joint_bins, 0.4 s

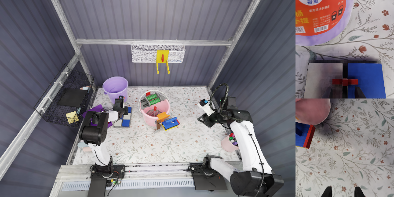R joints -8 60 63 -67 -24 -37, 238 -271 230, 47 34 -81, 56 -83 -3, 28. L joints -9 103 51 7 -5 -5, 442 255 53, 69 -1 -72, -2 -100 0, 29. Camera -141 71 878, 64 -2 -76, -2 -100 1

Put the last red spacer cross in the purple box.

128 128 128 128 128 128 78 129 136 131 132 128 129 80
